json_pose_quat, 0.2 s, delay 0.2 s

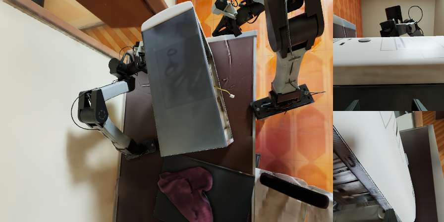R 334 -215 156, 3 96 -27, 95 -11 -30, 0. L 358 54 166, -9 -100 1, -2 1 100, 55. Camera -75 -175 842, 24 34 -91, -28 -87 -40
{"right": {"position": [0.334, -0.215, 0.156], "rotation": [0.484, -0.652, -0.458, -0.362], "gripper": 0.000}, "left": {"position": [0.358, 0.054, 0.166], "rotation": [0.709, 0.704, -0.037, -0.025], "gripper": 0.055}}

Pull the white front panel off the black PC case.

{"right": {"position": [0.331, -0.211, 0.151], "rotation": [0.487, -0.653, -0.462, -0.351]}, "left": {"position": [0.362, 0.052, 0.154], "rotation": [0.707, 0.707, -0.018, -0.026], "gripper": 0.056}}
